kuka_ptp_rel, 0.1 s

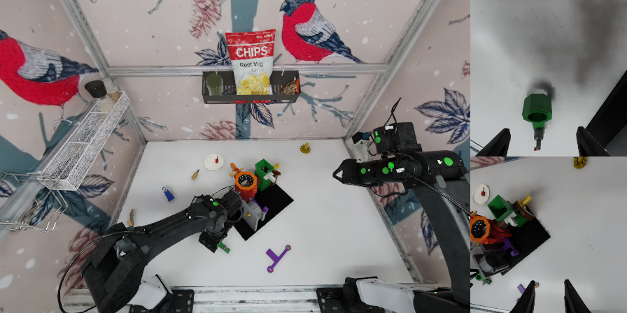R joints 4 75 96 -78 -9 11, 290 -262 304, 51 20 -84, -1 -97 -24, 30. L joints -45 88 56 -56 -2 -101, 188 130 57, 3 0 -100, 83 -56 2, 66. Camera -51 62 798, 65 0 -76, -1 -100 -1

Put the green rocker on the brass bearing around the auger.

R: PTP_REL {A1 -0.04, A2 0.00, A3 0.05, A4 -0.05, A5 0.01, A6 0.00}
R: GRIP(31.2)
L: PTP_REL {A1 -0.04, A2 0.17, A3 -0.44, A4 0.70, A5 0.04, A6 0.05}
L: GRIP(66.7)
